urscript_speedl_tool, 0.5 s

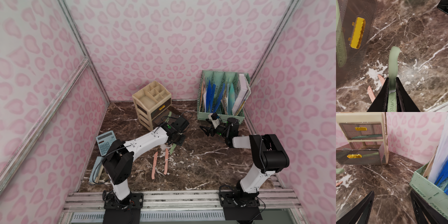R 234 766 536, -72 27 64, 67 2 74, 75. L 47 757 419, 19 91 37, 88 1 -48, 16. Camera 884, -1 77 64, 100 1 0

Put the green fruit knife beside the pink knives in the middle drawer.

speedl(in_tool([0.000, 0.000, 0.000, 0.00, 0.00, 0.00]), a=5) # right
rq_move(54) # right
speedl(in_tool([0.149, -0.087, -0.091, 0.15, 0.08, -0.12]), a=5) # left
rq_move(255) # left
